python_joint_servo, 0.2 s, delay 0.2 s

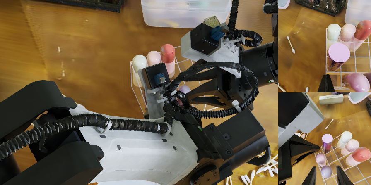R joints 10 136 109 -67 -58 -95, 413 -13 84, -19 83 -53, 98 22 0, 35. L joints -46 121 73 -31 -56 -76, 373 38 45, 68 49 -54, 58 -82 -1, 1. Camera -14 -44 765, 50 13 -86, 25 -97 0
right.servo_j([0.171, 2.382, 1.905, -1.173, -1.008, -1.666])
right.gripper.move(0.035)
left.servo_j([-0.809, 2.104, 1.266, -0.536, -0.978, -1.321])
left.gripper.move(0.001)

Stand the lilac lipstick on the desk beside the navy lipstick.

right.servo_j([0.171, 2.412, 1.896, -1.147, -1.000, -1.667])
left.servo_j([-0.813, 2.109, 1.263, -0.542, -0.971, -1.313])
left.gripper.move(0.000)
